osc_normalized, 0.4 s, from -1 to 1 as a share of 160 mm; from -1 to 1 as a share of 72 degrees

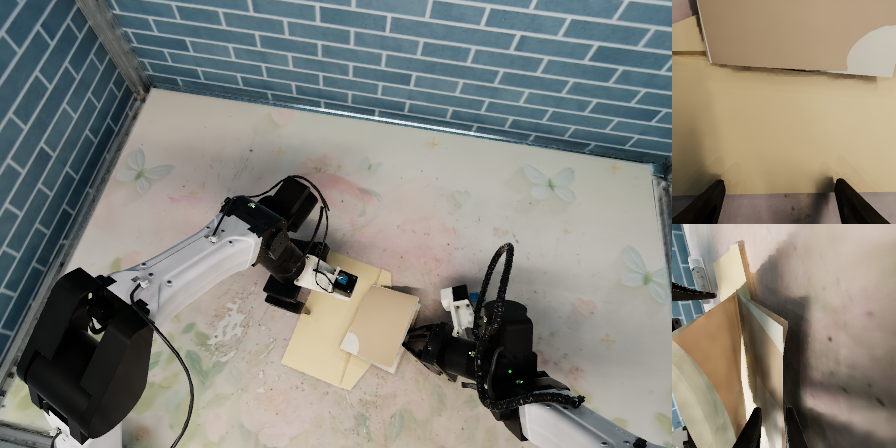R 305 -80 17, 20 82 -54, -13 -52 -84, 16. L 359 88 20, -7 -40 -91, -98 19 -1, 80. Camera 159 6 763, 41 8 -91, 19 -98 0

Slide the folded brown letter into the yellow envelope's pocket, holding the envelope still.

[-0.015, -0.011, 0.039, 0.005, 0.003, 0.006, 0.91, 0.000, 0.000, 0.000, 0.000, 0.000, 0.000, -0.72]
